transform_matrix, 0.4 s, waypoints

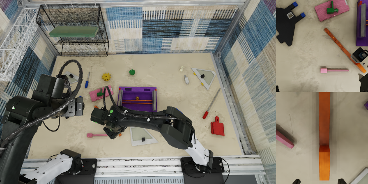R 162 113 61, 10 9 -99, 66 -75 -1, 40. L 192 268 301, 48 0 -88, -1 -100 0, 93. Camera -102 -11 898, 51 1 -86, -1 -100 -2
right matrix: 0.742 0.664 0.095 0.162 0.657 -0.748 0.095 0.113 0.134 -0.008 -0.991 0.061; gripper: 0.040
left matrix: 0.876 -0.006 0.483 0.192 -0.005 -1.000 -0.003 0.268 0.483 0.001 -0.876 0.301; gripper: 0.093

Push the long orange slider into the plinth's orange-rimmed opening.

right matrix: 0.742 0.664 0.095 0.166 0.657 -0.748 0.090 0.112 0.131 -0.004 -0.991 0.031
left matrix: 0.876 -0.006 0.483 0.192 -0.006 -1.000 -0.003 0.268 0.483 0.000 -0.876 0.302
